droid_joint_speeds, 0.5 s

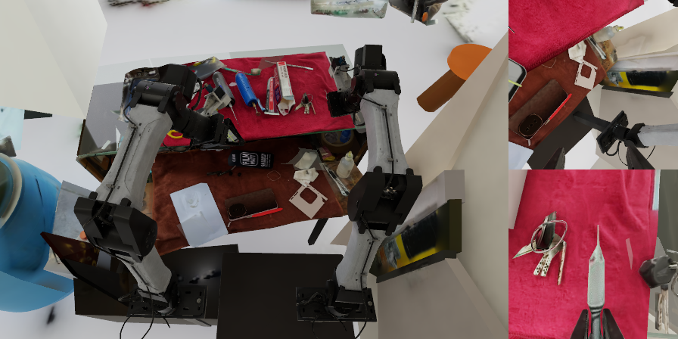R joints -4 114 122 -65 -10 -17, 493 -235 257, 54 14 -83, 26 -96 1, 14. L joints -11 99 109 -82 42 -2, 328 50 298, 9 -70 -70, -31 -69 65, 51. Camera -105 -11 879, 52 1 -85, 2 -100 0

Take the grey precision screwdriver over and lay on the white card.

[-0.01, 0.00, 0.01, -0.01, 0.00, -0.01, 0.93, 0.08, 0.18, 0.15, 0.20, 0.32, -0.42, 0.45]
